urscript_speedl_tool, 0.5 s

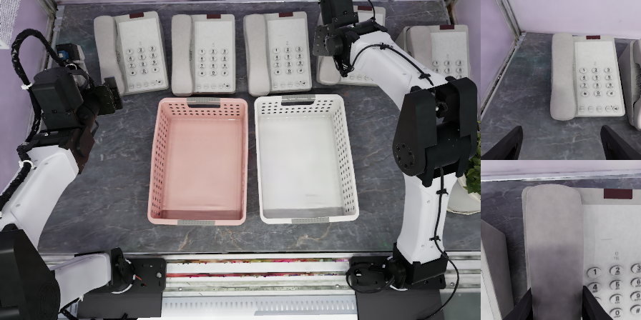R 227 728 545, 18 78 60, 98 -11 -15, 44. L -330 651 384, -14 55 82, 99 3 15, 77. Camera 796, -1 95 30, 100 1 0

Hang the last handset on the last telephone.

speedl(in_tool([0.000, 0.001, 0.002, -0.03, 0.00, 0.00]), a=5) # right
rq_move(74) # right
speedl(in_tool([0.000, 0.000, 0.000, 0.00, 0.00, 0.00]), a=5) # left
rq_move(42) # left
